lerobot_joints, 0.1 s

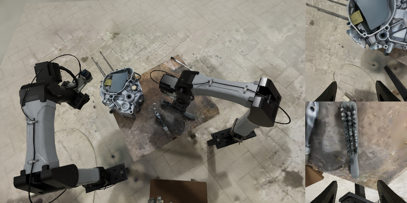R joints 46 98 76 -71 1 5, 209 -133 104, -2 -6 -100, 66 -75 3, 64. L joints -6 94 98 -76 5 48, 351 292 236, 31 -11 -95, -78 -60 -18, 63. Camera 1 31 865, 34 -4 -94, -30 -95 -7
{"right_j1.pos": 45.7, "right_j2.pos": 98.4, "right_j3.pos": 76.4, "right_j4.pos": -71.1, "right_j5.pos": 1.5, "right_j6.pos": 4.6, "right_grip.pos": 70, "left_j1.pos": -5.5, "left_j2.pos": 93.7, "left_j3.pos": 98.5, "left_j4.pos": -76.2, "left_j5.pos": 4.8, "left_j6.pos": 47.5, "left_grip.pos": 68}

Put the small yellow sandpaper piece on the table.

{"right_j1.pos": 46.2, "right_j2.pos": 98.7, "right_j3.pos": 78.4, "right_j4.pos": -70.5, "right_j5.pos": 0.4, "right_j6.pos": 5.1, "right_grip.pos": 69, "left_j1.pos": -8.0, "left_j2.pos": 98.5, "left_j3.pos": 103.2, "left_j4.pos": -75.5, "left_j5.pos": 4.4, "left_j6.pos": 57.8, "left_grip.pos": 60}
